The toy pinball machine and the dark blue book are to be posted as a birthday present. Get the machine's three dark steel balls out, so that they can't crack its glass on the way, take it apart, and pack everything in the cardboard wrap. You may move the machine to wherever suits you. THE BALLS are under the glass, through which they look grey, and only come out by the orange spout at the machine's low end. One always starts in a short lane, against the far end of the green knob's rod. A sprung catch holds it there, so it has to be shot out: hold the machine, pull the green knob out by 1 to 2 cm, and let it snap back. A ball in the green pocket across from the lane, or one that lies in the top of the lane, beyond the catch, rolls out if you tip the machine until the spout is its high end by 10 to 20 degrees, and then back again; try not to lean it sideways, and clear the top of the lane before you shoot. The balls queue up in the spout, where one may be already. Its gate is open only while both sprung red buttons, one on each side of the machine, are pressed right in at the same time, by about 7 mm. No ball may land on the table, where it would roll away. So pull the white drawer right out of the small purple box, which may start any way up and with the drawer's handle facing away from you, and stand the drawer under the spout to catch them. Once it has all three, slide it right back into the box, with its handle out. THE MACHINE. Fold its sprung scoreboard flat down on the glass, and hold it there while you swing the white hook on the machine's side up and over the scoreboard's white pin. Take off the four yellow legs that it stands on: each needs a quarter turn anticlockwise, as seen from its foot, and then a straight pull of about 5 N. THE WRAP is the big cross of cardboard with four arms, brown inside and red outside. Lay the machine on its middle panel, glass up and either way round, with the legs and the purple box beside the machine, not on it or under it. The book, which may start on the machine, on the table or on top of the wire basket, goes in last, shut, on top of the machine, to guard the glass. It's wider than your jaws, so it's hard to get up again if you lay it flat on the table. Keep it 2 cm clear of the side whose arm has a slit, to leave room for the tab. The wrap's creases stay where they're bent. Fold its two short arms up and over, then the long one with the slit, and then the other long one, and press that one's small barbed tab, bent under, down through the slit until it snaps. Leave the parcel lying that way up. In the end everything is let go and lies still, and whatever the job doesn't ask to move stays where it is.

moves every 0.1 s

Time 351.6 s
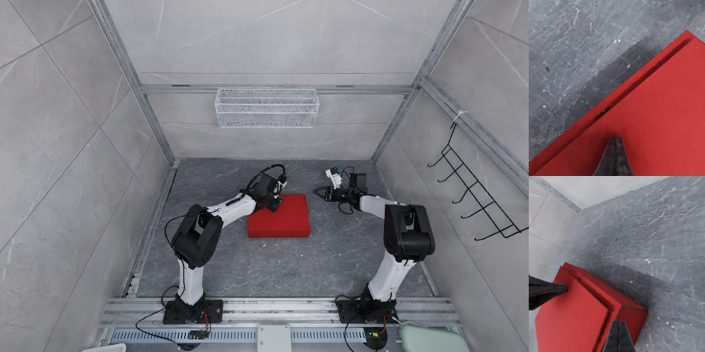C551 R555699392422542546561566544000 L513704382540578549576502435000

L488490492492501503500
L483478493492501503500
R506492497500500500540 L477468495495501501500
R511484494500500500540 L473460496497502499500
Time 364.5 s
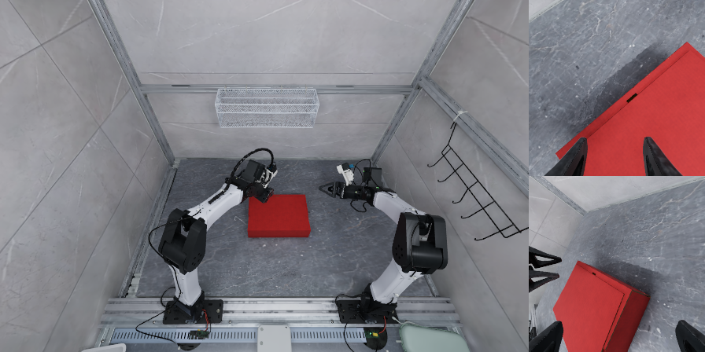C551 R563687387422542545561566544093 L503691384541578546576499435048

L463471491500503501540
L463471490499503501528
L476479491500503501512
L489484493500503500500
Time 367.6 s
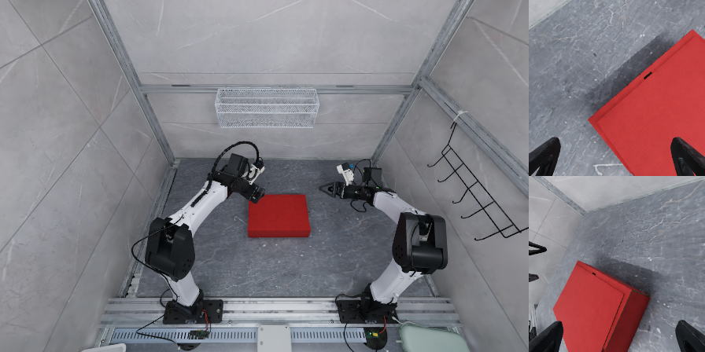C551 R563687387422542545561566544093 L490682382541579545575498434094

L501492501
L501497500
hold
hold
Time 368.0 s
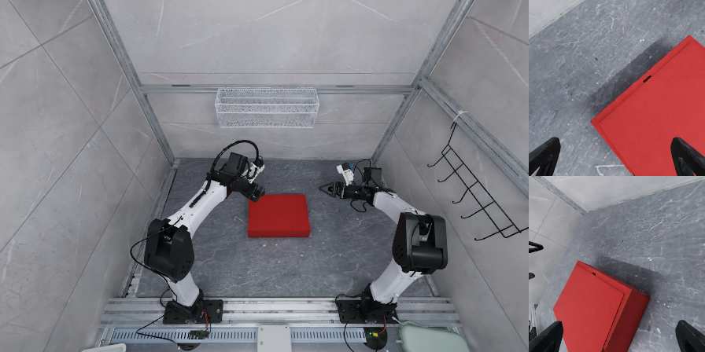C551 R563687387422542545561566544093 L490681382542578546575499434094

hold
hold
hold
hold
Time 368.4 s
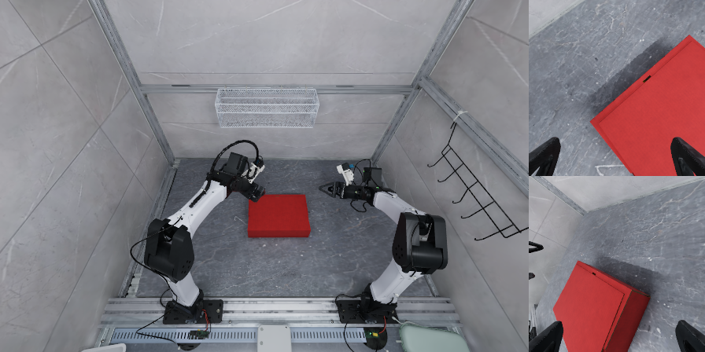C551 R563687387422542545561566544093 L490681382542578546575499434094

done
